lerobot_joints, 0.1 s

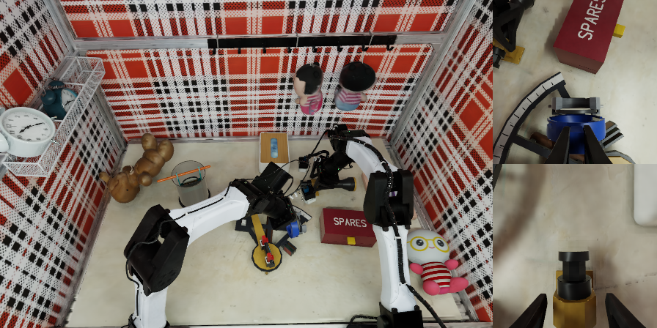R joints 5 142 125 -69 -26 -83, 490 -193 51, 3 43 -90, 100 -4 1, 57. L joints -46 109 84 -31 18 26, 303 -82 135, 14 -59 -79, -97 -23 0, 12. Camera -124 52 898, 64 0 -77, -1 -100 -1
{"right_j1.pos": 5.0, "right_j2.pos": 142.1, "right_j3.pos": 125.1, "right_j4.pos": -69.0, "right_j5.pos": -25.8, "right_j6.pos": -82.8, "right_grip.pos": 60, "left_j1.pos": -45.5, "left_j2.pos": 109.3, "left_j3.pos": 83.6, "left_j4.pos": -30.8, "left_j5.pos": 17.9, "left_j6.pos": 25.5, "left_grip.pos": 12}

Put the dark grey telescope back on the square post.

{"right_j1.pos": 5.0, "right_j2.pos": 142.7, "right_j3.pos": 125.3, "right_j4.pos": -69.0, "right_j5.pos": -25.9, "right_j6.pos": -82.9, "right_grip.pos": 62, "left_j1.pos": -45.5, "left_j2.pos": 109.3, "left_j3.pos": 83.6, "left_j4.pos": -30.8, "left_j5.pos": 17.9, "left_j6.pos": 25.5, "left_grip.pos": 0}
